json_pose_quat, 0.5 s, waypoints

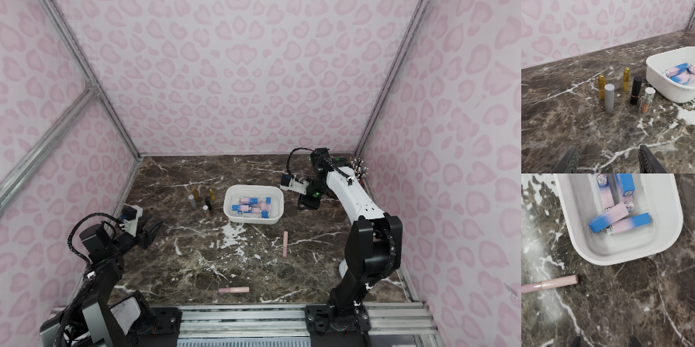R 343 -213 162, 11 31 -94, 95 -33 0, 36. L 285 311 148, 83 -49 -26, -50 -86 2, 49. Camera -115 -56 885, 64 -1 -77, -1 -100 1
{"right": {"position": [0.343, -0.213, 0.162], "rotation": [0.097, -0.802, -0.572, -0.139], "gripper": 0.036}, "left": {"position": [0.285, 0.311, 0.148], "rotation": [0.166, 0.768, -0.200, 0.585], "gripper": 0.049}}

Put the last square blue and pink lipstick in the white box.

{"right": {"position": [0.311, -0.271, 0.155], "rotation": [0.097, -0.829, -0.532, -0.142], "gripper": 0.037}, "left": {"gripper": 0.050}}
